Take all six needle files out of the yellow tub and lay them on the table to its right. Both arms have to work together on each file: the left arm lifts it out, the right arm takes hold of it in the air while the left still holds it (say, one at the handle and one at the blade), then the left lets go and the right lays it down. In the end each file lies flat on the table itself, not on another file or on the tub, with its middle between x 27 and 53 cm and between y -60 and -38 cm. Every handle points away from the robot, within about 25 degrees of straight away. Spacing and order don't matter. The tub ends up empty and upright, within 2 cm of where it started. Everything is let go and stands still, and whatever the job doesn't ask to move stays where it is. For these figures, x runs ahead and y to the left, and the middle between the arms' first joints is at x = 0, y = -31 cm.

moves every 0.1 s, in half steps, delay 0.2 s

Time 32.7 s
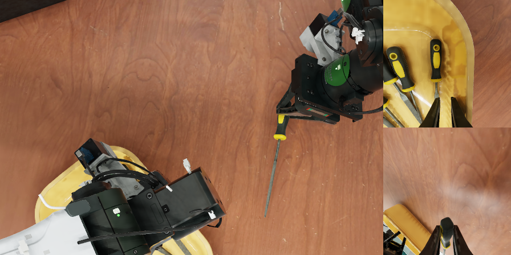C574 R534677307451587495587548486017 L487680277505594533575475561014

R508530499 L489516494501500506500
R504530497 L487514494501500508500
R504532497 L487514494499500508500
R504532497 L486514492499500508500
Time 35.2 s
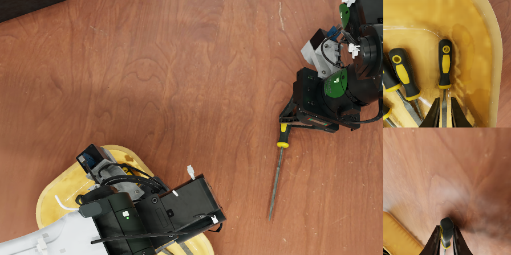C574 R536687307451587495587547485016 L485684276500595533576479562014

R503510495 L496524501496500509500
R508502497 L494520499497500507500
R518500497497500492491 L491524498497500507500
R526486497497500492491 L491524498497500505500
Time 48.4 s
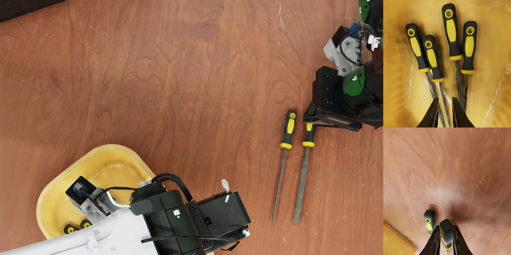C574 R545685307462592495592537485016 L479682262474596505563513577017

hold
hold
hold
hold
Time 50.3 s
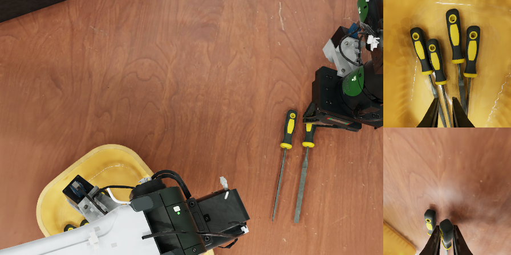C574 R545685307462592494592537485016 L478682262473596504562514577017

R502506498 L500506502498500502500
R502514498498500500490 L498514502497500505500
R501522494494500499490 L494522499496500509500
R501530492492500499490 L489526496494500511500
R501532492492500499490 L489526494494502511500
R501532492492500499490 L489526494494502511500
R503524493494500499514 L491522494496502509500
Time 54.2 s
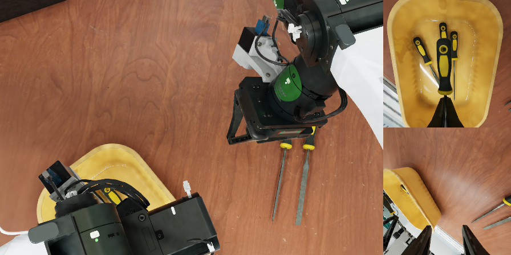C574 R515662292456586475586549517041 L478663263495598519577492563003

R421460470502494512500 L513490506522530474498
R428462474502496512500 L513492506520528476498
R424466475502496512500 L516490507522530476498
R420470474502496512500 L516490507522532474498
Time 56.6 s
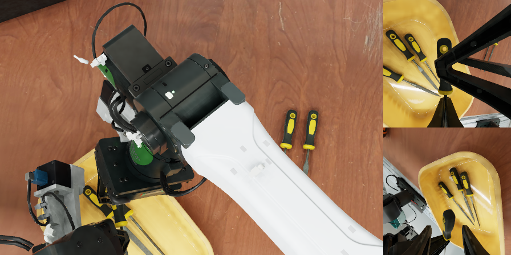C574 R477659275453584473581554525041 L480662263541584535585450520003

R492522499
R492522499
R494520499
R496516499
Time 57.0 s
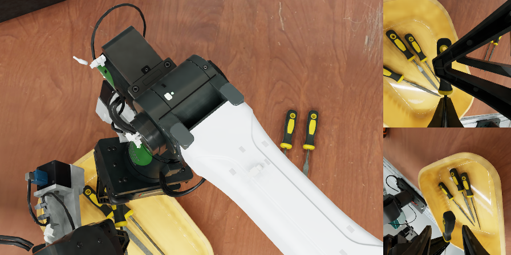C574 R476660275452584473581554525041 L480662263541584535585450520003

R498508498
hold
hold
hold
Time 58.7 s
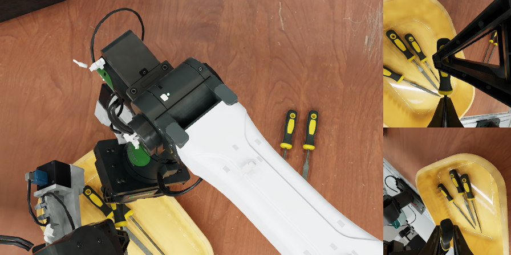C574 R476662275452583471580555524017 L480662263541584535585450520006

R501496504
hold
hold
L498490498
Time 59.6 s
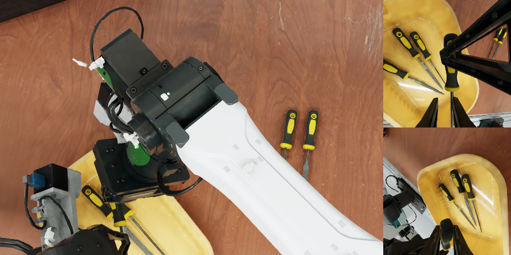C574 R476662275452583472580555524017 L478661261539585534586453520019

R559490522503512504490 L496486503495488507500
R556472528510512508490 L494492501494484511500
R558466530512510510490 L492494501490480514500
R572470526510510510490 L492492501489476516500
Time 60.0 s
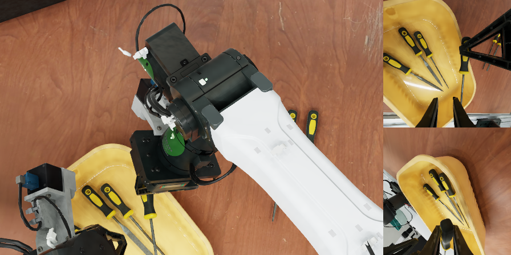C574 R487665279451583473583554515017 L477659261534588534586457525019

R555474521508508509490 L492492503492480512500
R557480524507510507490 L488494500492480514500
R559484524507508507490 L486494499491478516500
R571486524507510507490 L488494500489474518500
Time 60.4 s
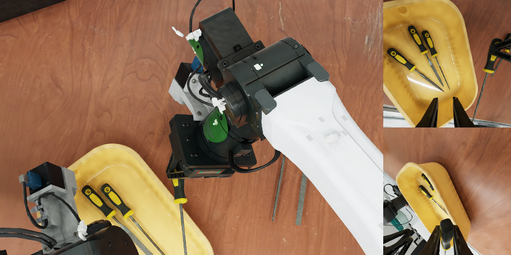C574 R497664284448582477583555511017 L477659261525591532586464536019

R556482518507508507490 L490494500492480514500
R561484521509508506490 L486496499491480516500
R561488521509508506490 L483496497489478518500
R571494522507510507490 L484494499488474523500
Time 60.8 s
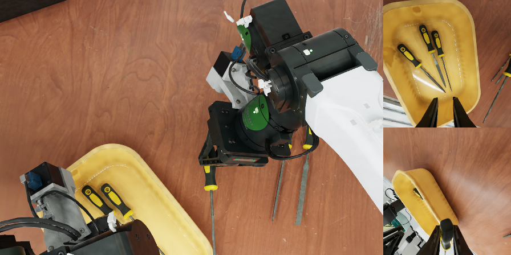C574 R508665288446582480583556506017 L477659261515595529585473546019

R556492518507508507490 L483496497491480518500
R559496520507508507490 L479496496489480518500
R559500520507508507490 L477498496489478518500
R567508520507508507490 L481496497486474521500
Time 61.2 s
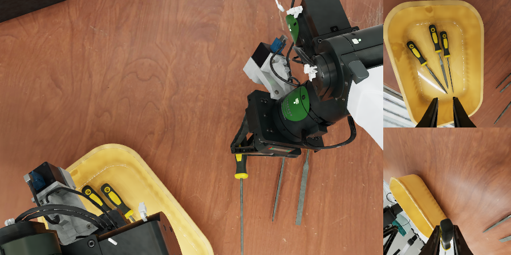C574 R518667292443581484582557501017 L476658261505597525582482555019

R558506516507508505490 L481498495487478519500
R558512518505508503490 L479510494485478519500
R558518518505508505490 L476520490486476521500
R567526522503508506490 L478528490484474523500
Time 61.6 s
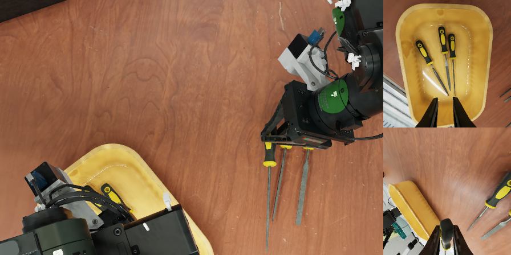C574 R529669297441580490581559497017 L476659262495598521577491563019

R558530518501508504490 L482522491485478519500
R560538517498508502490 L484532493485478517500
R559538520501508504490 L484544493486478515500
R563536523501508504490 L486556490485478517500
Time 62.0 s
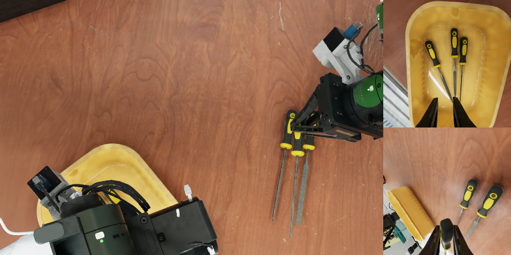C574 R540672300440579495580560493017 L475664261484598515571501570019

R553528521501506504490 L488550490486482513500
R542524519 L488552492490486510500
R525520512503502504490 L490548492493490505500
R517520505 L490548492493492505500
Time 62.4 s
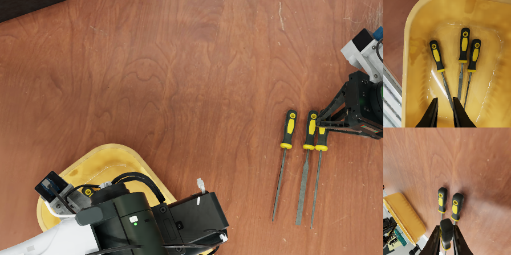C574 R550678304439579498579561489017 L474672261477597509565509575019

R515520503 L493544493494492503500
R515520503 L493536495494492503500
R515520503 L493530495494494503500
R509512504 L491522496494494503500
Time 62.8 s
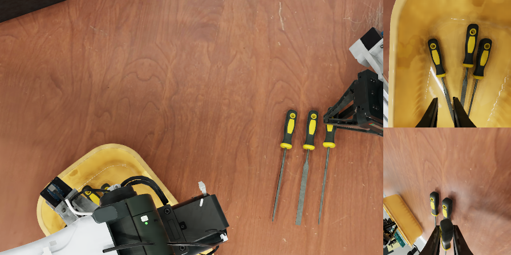C574 R552680305438579498578561490017 L473678261475597507563510577019

R505512503 L491518494495494505500
R501514504 L488516492495496505500
R500518502 L486516492495496505500
R500522500 L486514492493496505500
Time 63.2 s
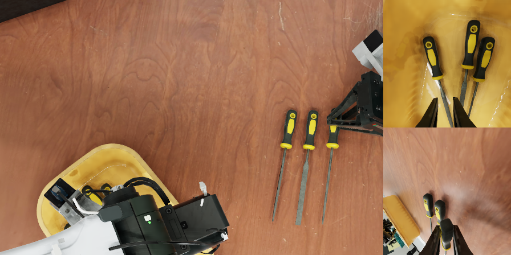C574 R553682305438578498578562490017 L474680261476597507563510577019

R500518498 L486510492493496505500
R499516496 L486508492493496505500
R499514492 L486506492495496505500
R499512492 L486506492495496505500
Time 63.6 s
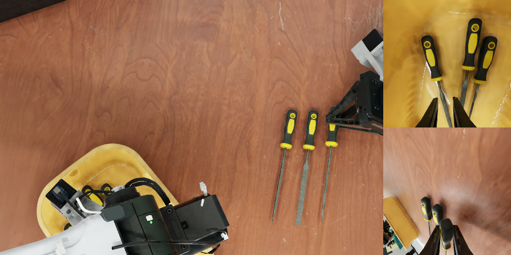C574 R553683306438579499578562491017 L474681261476597507563510577019

R498512490 L484506493495496505500
R498512490 L486506492495498505500
R498510490 L489504494495498505500
R501508494 L493502495
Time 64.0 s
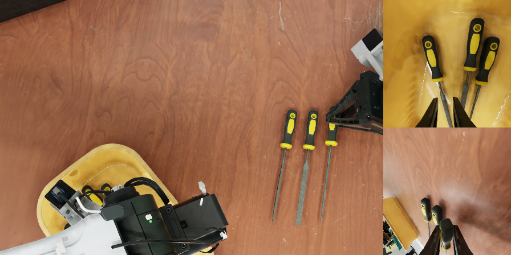C574 R553684306438578499578562491017 L473682261476597506562511578019

R502502498 L493500495
L493498497
L495496497
L496496499
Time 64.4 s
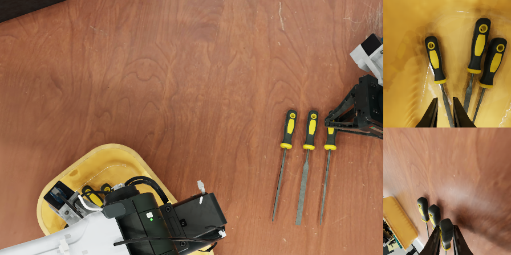C574 R553685305437578498578562490017 L473683260474597504561513578019

hold
hold
hold
hold
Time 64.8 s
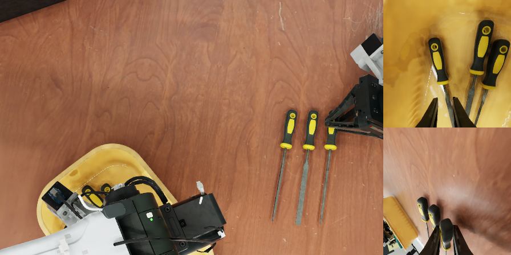C574 R553685305437578498578562490017 L472682260473596504561514578019

R500506498498502500490 L500506502500500502500
R499510496 L498512502499500504500
R499518494494502501490 L494520499498500509500
R499522494492502501490 L491528498496500513500
R499520496494502501490 L491530498494500513500
R499516496 L489532498494500513500
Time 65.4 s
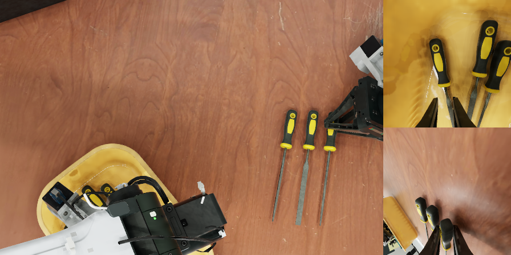C574 R553686305436577497577563489017 L471684260470595502560517578019

R503512495495500497514 L493526497496500511500
R505510495495500497500 L494522499496500509500
R509502494495500497500 L494522499498500509500
R521502494496498491491 L494522499497500507500
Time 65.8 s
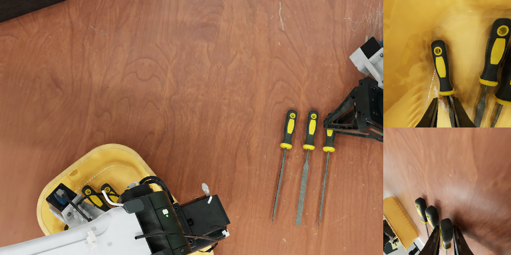C574 R552685305433574498574566488029 L470687259465594500559522577019

R531490494496498489490 L494524499499500506500
R536474497496498491494 L494522499
R532456498497498492500 L494522499499500504494
R526446495497496492500 L494522499499500504494
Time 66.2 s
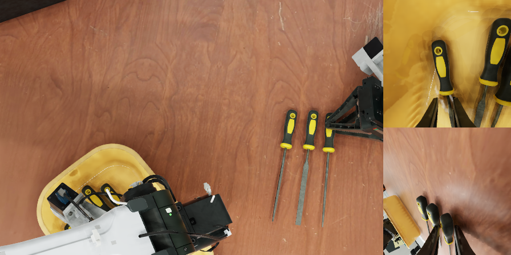C574 R554684305435576497575565487020 L470687259465594500559523577019

R516458489495492493500 L493522497497500505491
R510470486495490493500 L493522495497500507494
R505480485495486493522 L493522495497500505488
R505488485494484491522 L493520493497500505492
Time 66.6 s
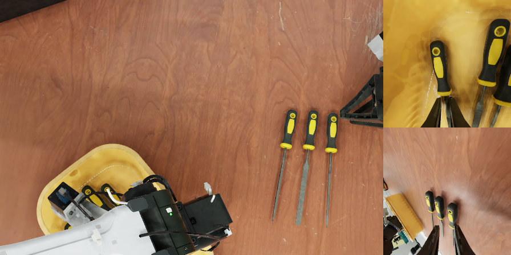C574 R557677306435576497576564489020 L470687260465594501559522577008

R497486484496482491512 L495514495496500503495
R488482480496482491500 L497510494498502500495
R469472475496482491500 L506486499502502489495
R450464473496480491500 L515460503508502478495
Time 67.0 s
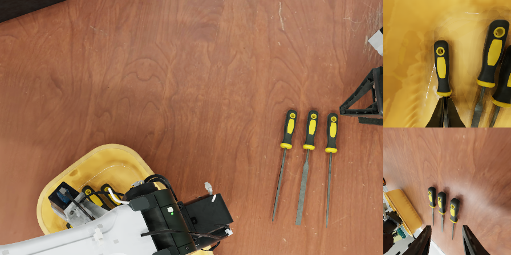C574 R558675306437577493577563494041 L470687260464593501559522578005

R433456469498480490500 L517436505511506474495
R427446469502482491500 L524416510513510469496
R444444474504488491500 L520426509510512478495
R442440472504492491500 L511432506511516482495
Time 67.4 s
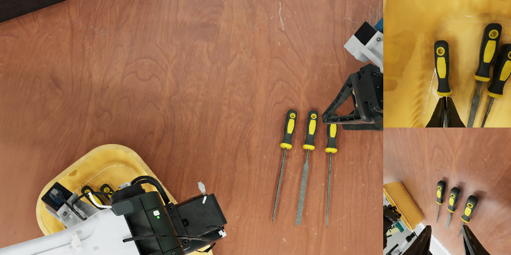C574 R548674302439577484578562500041 L472681260473596504561513578005

R439446468502492491500 L511434506511522484496
R428452462500492490500 L509426506515526481496
R420452462501492492500 L510428508516528479495
R420450464502494491500 L510432508518530478496
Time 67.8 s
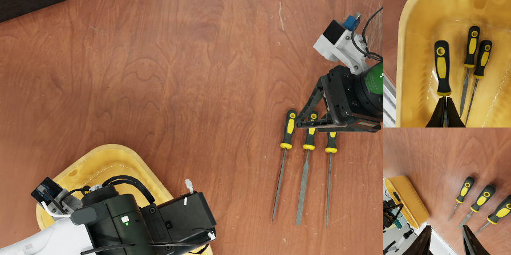C574 R537668299441578481579561506041 L472673260481598509566506575005

R425450469504494491500 L510440510519530480496
R449458479507498493500 L508456509516524485496
R447460479507498493500 L506470509516524487496
R441460480507498493500 L504480509518526485496
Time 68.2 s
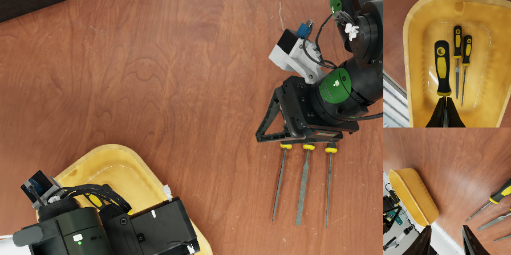C574 R524664293443579476579560510041 L473665261493598516574495567005

R429456476507496493500 L510480510521528480496
R442458482509496494500 L517478513520524478496
R441456486511496494500 L525478516520524476496
R441456486511498494500 L526482518522526474496
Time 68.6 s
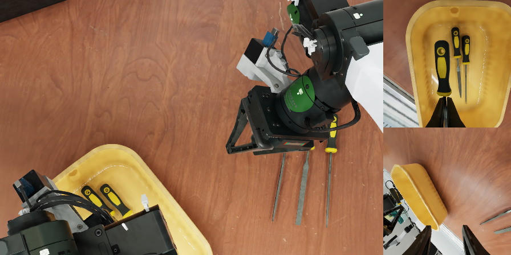C574 R513662289445579473580559512041 L471664260498598519580490560005

R428454485513496494500 L525482516523528471496
R443460486511496496500 L526478518520522476496
R440466484509496496500 L530476519522524474496
R439472487509498494500 L532478519522524474496
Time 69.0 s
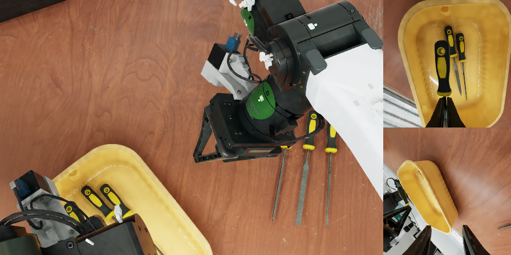C574 R503659285447580472580558516041 L470665260507597523584482551005

R428474485509498494500 L526478518523528471496
R414484477507496495500 L530474519525528469496
R412496475503498493500 L532472519524530467496
R419502480502500491500 L534474518524530467496
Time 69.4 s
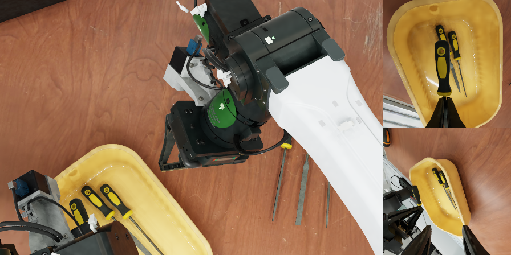C574 R492654282448581472579558521041 L470665260517595527587473540005

R426502485503504493500 L534472518524530465496
R434498486505504493500 L537470516522530465496
R454496492505506495500 L537468516519524470496
R465500500507506495500 L539466515518520474496
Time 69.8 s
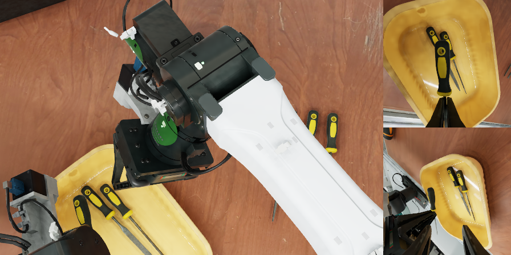C574 R479655277450581469579557522041 L470666260528591530589463528005

R474504503505506495500 L537468514516516477496
R474514505508504497500 L533470512514512479496
R474520501508504497500 L529468513513508481496
R477522498508502497500 L529468515511506482496
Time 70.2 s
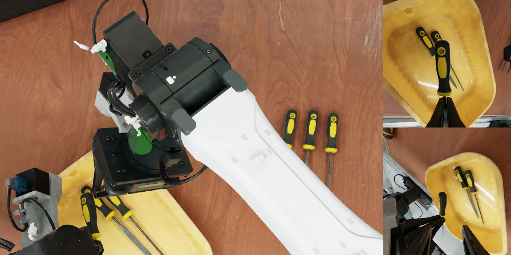C574 R475656276451581469580556521041 L471666260534589530589459521005

R482522499508502497500 L529468515511504482496
R484518503508502499500 L529468515511504482496
R486514503508504499500 L525472512511504484496
R486514503508502497500 L520478509508502488496
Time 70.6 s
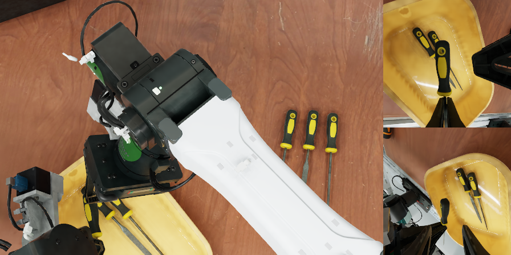C574 R473659275451582470580556521041 L472664261537587531588456519005

R484510501508502499500 L513486506505502493496
R484506501508502499500 L507494503
R488506502508502499500 L502498502
R490504502508502497500
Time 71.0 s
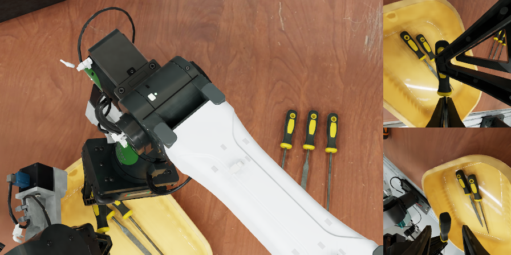C574 R472662274451581470580556521041 L474662262542584534585451517005

R492502503508502497500
R494500503508502497500
R494500503508502497500
R494500503508502497500
